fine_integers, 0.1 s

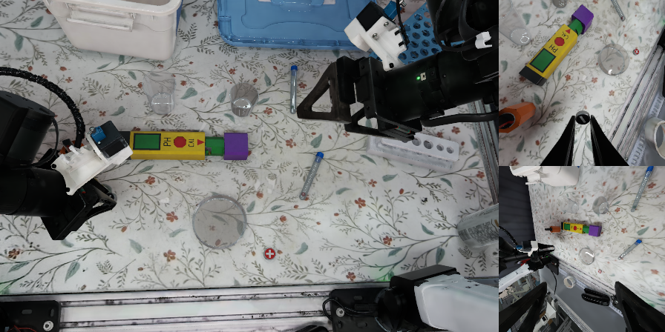R 228 -160 243, 10 59 -80, 9 -81 -58, 93. L 166 138 98, 15 -52 -84, -81 -55 20, 20. Camera -1 3 694, 34 -12 -93, -4 -99 11
22771,-15991,24267,-25085,-781,-1584,9320,16648,13758,9788,23884,-11885,5274,1967

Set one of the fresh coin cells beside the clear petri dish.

21725,-13404,24649,-22572,164,-85,9320,17126,10299,13419,21258,-11294,7057,0
